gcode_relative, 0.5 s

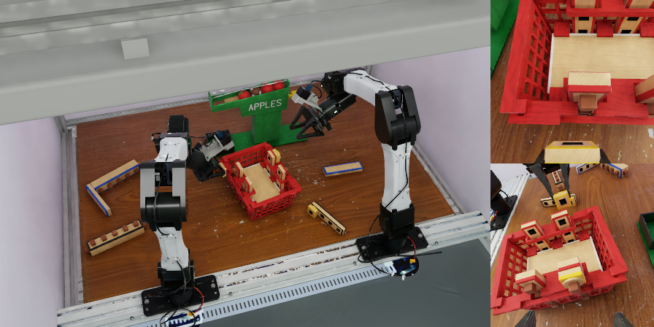R 346 -125 182, -12 88 -46, 97 -1 -26, 59. L 301 128 130, 15 -68 -71, -98 -21 -1, 30. Camera -598 311 1164, 65 -19 -74, -27 -96 1

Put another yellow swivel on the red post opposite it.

T1 G91 G1 X-3.7 Y9.0 Z-10.8 A-0.6 B-7.9 C4.6 S60.1
T2 G91 G1 X0.3 Y-0.3 Z0.0 A-0.1 B-0.1 C0.1 S0.0
